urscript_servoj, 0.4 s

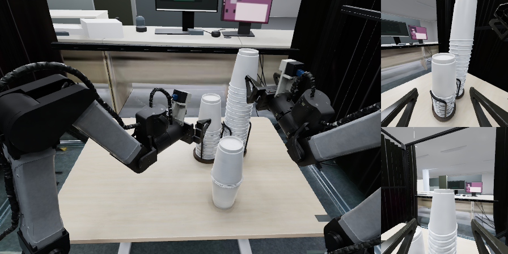R joints 17 79 27 73 0 2, 376 -197 327, 89 27 37, 30 -95 -3, 92. L joints -41 102 41 60 -1 -1, 370 -9 202, 76 -65 -2, -65 -76 2, 92. Camera -236 35 571, 83 -4 -56, -4 -100 2
servoj([0.2934, 1.3727, 0.4753, 1.2767, -0.0003, 0.0382]) # right
rq_move(2) # right
servoj([-0.7171, 1.7796, 0.7197, 1.0408, -0.0093, -0.0229]) # left
rq_move(3) # left

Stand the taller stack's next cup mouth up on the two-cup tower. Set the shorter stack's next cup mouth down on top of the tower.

servoj([0.3006, 1.5271, 0.6174, 1.2709, 0.0085, 0.0409]) # right
rq_move(1) # right
servoj([-0.7171, 1.8831, 0.8817, 0.9752, -0.0094, -0.0167]) # left
rq_move(0) # left
